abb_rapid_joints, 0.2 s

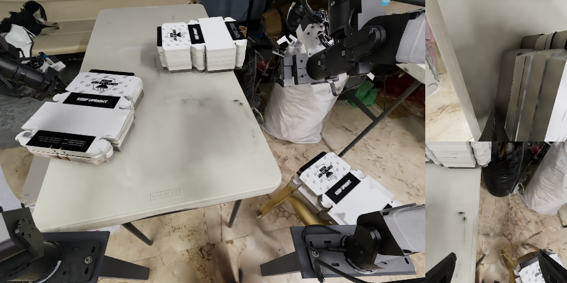R joints 10 82 56 -21 0 0, 391 -241 155, 68 12 -72, 18 -98 0, 91. L joints 27 153 135 -78 38 26, 480 444 16, 21 -57 -79, -1 -81 58, 0. Camera -44 -9 460, 59 -3 -81, -3 -100 2
T_ROB_R: MoveAbsJ [9.6,81.8,56.5,-21.4,-0.1,-0.5], vmax, fine, tool0;
T_ROB_R: g_MoveTo 90.7;
T_ROB_L: MoveAbsJ [27.4,152.9,135.3,-78.0,37.9,25.9], vmax, fine, tool0;
T_ROB_L: g_MoveTo 0.0;

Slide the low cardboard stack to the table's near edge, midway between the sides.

T_ROB_R: g_MoveTo 91.4;
T_ROB_L: MoveAbsJ [24.6,151.0,134.0,-82.0,42.7,25.3], vmax, fine, tool0;
